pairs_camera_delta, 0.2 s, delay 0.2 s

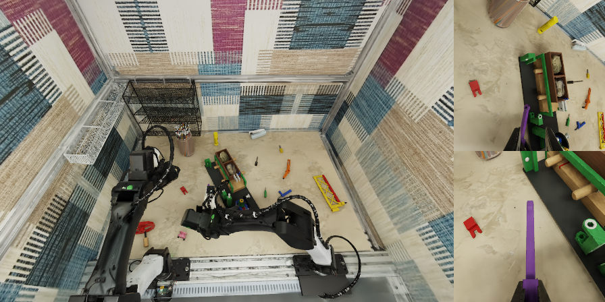R -82 232 841, -13 -22 97, 99 6 14, 11. L -199 77 732, 28 -12 95, 79 -53 -30, 23. Camera 889, 0 -63 -78

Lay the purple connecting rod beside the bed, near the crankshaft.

R: position x=+8 y=+45 z=+9 rotation rx=-0.1 ry=+3.7 rz=-7.9 grip=-11 | L: position x=-38 y=+39 z=-24 rotation rx=-0.7 ry=-12.4 rz=-2.6 grip=-1
